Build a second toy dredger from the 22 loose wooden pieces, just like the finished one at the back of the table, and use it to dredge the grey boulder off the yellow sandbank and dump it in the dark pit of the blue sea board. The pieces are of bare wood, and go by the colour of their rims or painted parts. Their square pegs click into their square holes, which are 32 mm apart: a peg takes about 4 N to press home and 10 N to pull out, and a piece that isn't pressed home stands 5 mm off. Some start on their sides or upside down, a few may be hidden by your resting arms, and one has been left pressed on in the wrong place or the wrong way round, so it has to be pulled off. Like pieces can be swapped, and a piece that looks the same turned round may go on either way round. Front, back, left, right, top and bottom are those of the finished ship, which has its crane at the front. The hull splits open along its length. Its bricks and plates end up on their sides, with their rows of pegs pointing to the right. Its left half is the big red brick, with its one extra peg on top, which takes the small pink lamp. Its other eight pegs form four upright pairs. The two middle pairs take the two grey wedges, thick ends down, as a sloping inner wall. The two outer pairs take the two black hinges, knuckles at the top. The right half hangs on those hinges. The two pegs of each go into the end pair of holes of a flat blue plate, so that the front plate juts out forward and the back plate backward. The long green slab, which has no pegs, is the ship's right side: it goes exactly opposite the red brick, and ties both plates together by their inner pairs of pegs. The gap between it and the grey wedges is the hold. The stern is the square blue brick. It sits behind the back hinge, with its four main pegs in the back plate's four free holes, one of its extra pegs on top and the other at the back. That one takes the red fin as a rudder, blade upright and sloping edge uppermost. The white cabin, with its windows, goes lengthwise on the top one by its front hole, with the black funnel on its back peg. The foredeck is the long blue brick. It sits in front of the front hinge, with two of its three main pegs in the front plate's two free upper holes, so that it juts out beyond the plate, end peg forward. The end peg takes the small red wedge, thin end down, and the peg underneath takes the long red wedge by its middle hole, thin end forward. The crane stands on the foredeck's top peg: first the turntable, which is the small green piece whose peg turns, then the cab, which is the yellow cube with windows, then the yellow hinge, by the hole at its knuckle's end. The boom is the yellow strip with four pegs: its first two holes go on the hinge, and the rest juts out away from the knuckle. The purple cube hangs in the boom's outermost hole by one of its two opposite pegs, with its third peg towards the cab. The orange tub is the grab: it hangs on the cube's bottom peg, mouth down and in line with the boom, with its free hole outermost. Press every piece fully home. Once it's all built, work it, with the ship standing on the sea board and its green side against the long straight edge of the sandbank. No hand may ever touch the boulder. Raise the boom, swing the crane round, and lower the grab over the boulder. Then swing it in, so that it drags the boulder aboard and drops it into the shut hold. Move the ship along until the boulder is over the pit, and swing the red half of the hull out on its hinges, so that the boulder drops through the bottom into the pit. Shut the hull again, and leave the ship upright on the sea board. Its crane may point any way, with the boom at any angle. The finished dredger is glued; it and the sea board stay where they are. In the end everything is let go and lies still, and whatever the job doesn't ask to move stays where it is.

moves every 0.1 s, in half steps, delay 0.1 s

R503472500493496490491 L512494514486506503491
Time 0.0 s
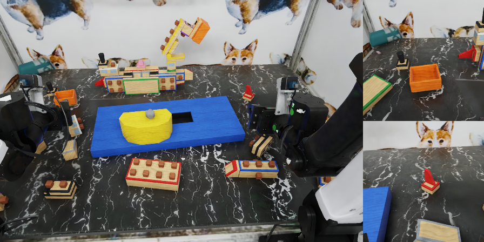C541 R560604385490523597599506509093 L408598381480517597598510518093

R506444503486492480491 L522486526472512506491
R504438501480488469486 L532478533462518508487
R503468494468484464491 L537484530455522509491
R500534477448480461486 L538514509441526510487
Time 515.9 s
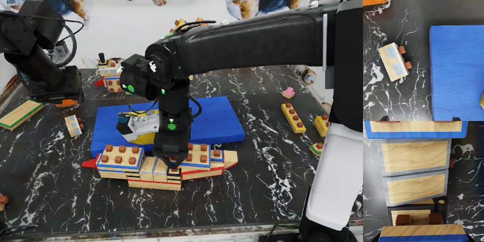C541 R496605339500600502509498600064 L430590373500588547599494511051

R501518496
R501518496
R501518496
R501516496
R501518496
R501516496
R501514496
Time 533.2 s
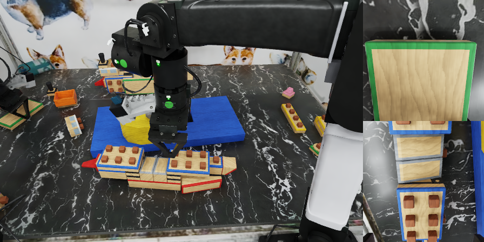C541 R496592338501600501509499600082 L367625399509598517592498462064

L499498501500500503460
hold
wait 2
L496498499
L496498499
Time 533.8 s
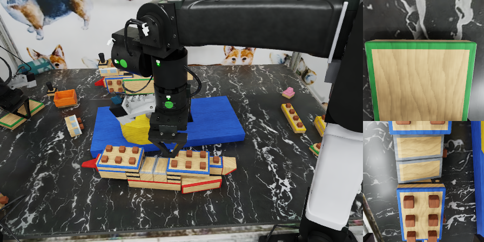C541 R496592338501600501509499600082 L368625400509598517592498462064

L496498499
L496498499
L496498499
L496498499
L496498499
L496498499
L496498499
L496498499
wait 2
L499486499
L499474499
R520482522501514501500 L499454499
R540466545501528504500 L499434499
R553460554503534506500 L526422508501506499490
R556456554504538507500 L553420515503514497490
R553460543504534507500 L577422516501518496490
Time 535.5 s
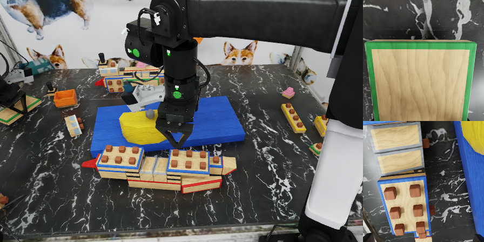C541 R502589346500600502523498597082 L368619401507598516592500461064

R534470525503522506500 L567438509501516496490
R536476523501522504500 L567438506503516497490
R540476525503524506500 L569438503503516497490
R550476532502530507500 L579428507506518497490
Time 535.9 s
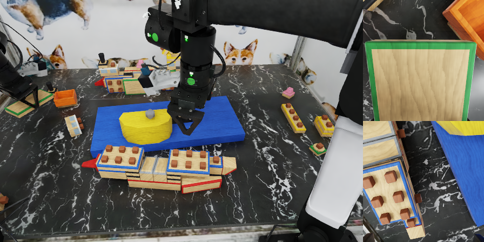C541 R507586350499600504534497594082 L379616402509599513588498453064

R541478523502524507500 L564430509508516497490
R541484518500524506500 L574428507508518497490
R543490513499526504500 L575430503508518497490
R550490518499530504500 L585430501508520497490
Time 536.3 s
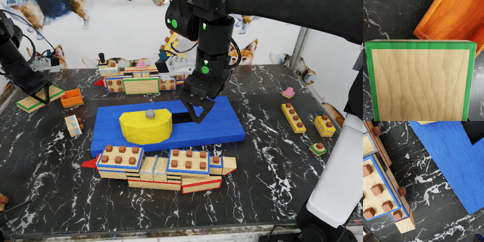C541 R515583356497600507548496588082 L391611403510599511583498444064

R540492513499524504500 L565436502508516497490
R540492511500524506500 L572436497508518497490
R544492509500524506500 L575438494507518496490
R553492515502530507500 L585436493507522496490
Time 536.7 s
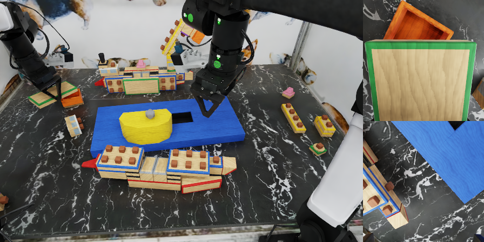C541 R522582359497600508559495581082 L402607403511599511577498436064

R538492515502524507500 L566440492507518496490
R536494512502524507500 L572440489507518496490
R538496512502524507500 L575438486507520496490
R550496515503530508500 L585436482507522496490
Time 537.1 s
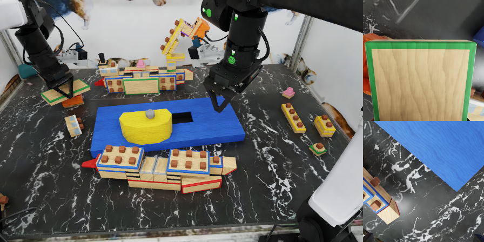C541 R528582361497600509567495574082 L412605402512599509572498430064

R537494511503524508500 L568442485507518496490
R536494509503524508500 L572442480507520496490
R536498509503524508500 L572442478507520496490
R547500512503530508500 L580440472507522496490
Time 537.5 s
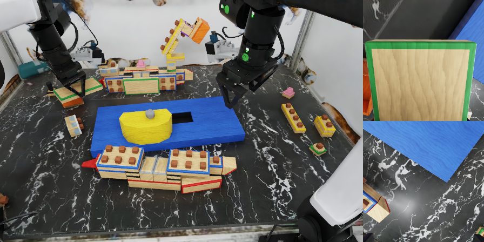C541 R535581363496599511576496565082 L423601400513599508564498424064

R536498509503524508500 L563446475507518496490
R533502506506522508500 L567448471506520494490
R534510505506524508500 L569452463503520494490
R544516506506528508500 L577454458503524494490
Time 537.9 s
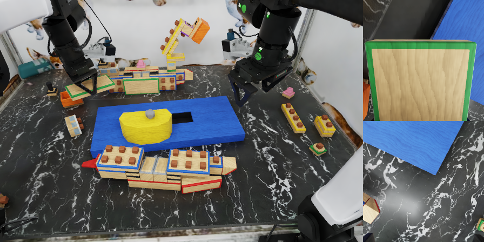C541 R544583363497599513585496553082 L435597397514599508556499417064

R533510509506522508500 L562458462503520494490
R513504510504514507500 L564458456503522494490
R497498509504506507500 L566460452501522496490
R494498506503504506500 L574460446501524496490
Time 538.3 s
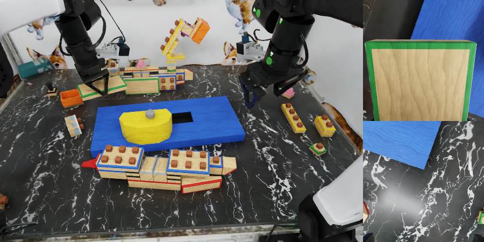C541 R547584364497599515588496547082 L446595392515599507547499412064

R496498504503502506500 L557462455501520496490
R497498503503502506500 L559464451500522494490
R497498503 L557464447500522494490
L565464438500524494490
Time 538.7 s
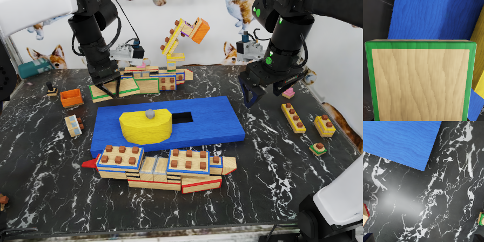C541 R547584364496599515588496547082 L455593386516599505538499407064

L554466447500520494490
L556466442503522494490
L553468440501524493490
L560468432501526493490
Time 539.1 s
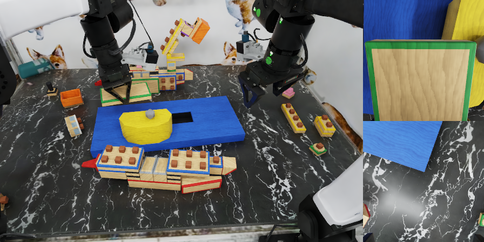C541 R547584364495599516588497547082 L463592379516599503529498404064

L550468451504522493490
L551472444503522494490
L550476440501524493490
L555478431501526493490
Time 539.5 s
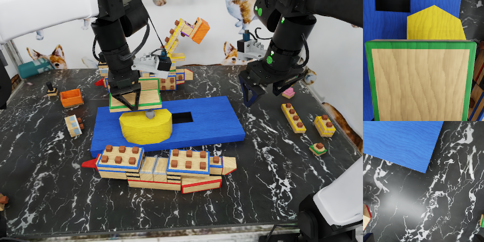C541 R547583364494599516589498546082 L472591369515599500516497401064

L544474445504522493490
L544480443504522490490
L543488438504524490490
L543494433503526491490
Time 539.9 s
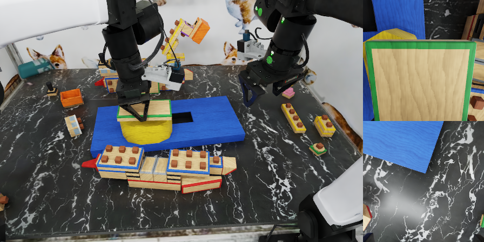C541 R547583364494599516589498546082 L478592361515599498507497400064

L540488447504522490490
L533496460504518490490
L521502470504512490490
L514506474504510490490
